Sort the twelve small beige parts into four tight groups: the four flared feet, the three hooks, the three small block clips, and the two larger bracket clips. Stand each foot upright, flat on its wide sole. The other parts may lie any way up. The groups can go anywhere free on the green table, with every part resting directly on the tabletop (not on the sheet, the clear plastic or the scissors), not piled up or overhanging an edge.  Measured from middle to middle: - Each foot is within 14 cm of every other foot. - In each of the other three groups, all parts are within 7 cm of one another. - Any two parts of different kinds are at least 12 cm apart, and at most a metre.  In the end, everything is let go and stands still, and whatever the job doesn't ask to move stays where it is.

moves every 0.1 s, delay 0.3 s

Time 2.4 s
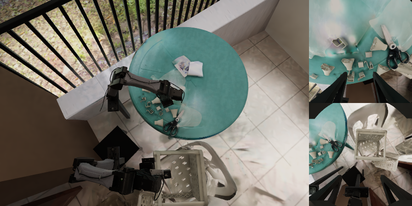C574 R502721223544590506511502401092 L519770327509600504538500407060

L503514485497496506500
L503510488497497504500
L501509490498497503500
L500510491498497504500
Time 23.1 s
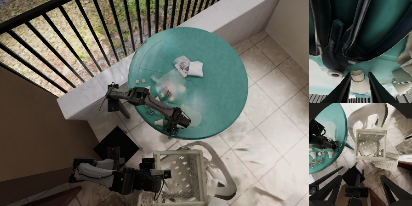C574 R502721223544590506511502401092 L532796309507596527403500525039

L494496500
L494496499
L494496499
L494496499
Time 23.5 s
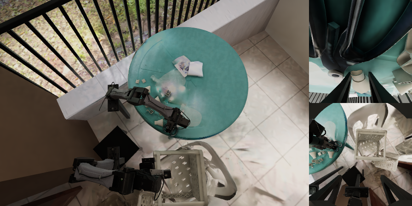C574 R502721223544590506511502401092 L532796309509596528404501527039

L496497500500501502494
L498498500500501502494
L499498500500501501464
L499498499499500501467
L499497499499500501477
L499498499499500501477
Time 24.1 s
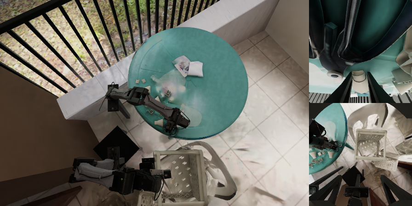C574 R502721223544590506511502401092 L531796309508596528404500528029

L499498500500500501477
L499498499
L499498500
L499498500
L499498499
L500498499
L501498499
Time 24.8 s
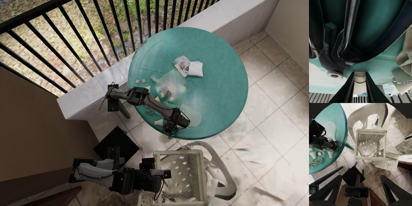C574 R502721223544590506511502401092 L531796309508596528404500528025

L501499499
hold
hold
hold
